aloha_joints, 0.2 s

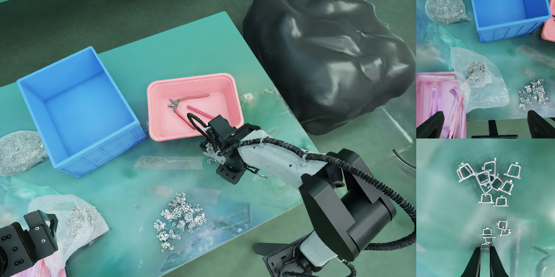R joints 14 103 60 -47 0 -17, 290 -157 13, -1 -1 -100, 52 -85 0, 11. L joints 12 78 99 -84 7 11, 277 269 314, 47 -2 -88, -1 -100 2, 94. Camera 140 -11 749, 35 -15 -92, -41 -91 0
[0.218, 1.354, 1.730, -1.472, 0.124, 0.198, 1.00, 0.247, 1.805, 1.048, -0.820, 0.002, -0.301, 0.11]

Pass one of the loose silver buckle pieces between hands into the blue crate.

[0.218, 1.354, 1.730, -1.472, 0.124, 0.198, 1.00, 0.253, 1.810, 1.044, -0.820, 0.002, -0.304, 0.09]
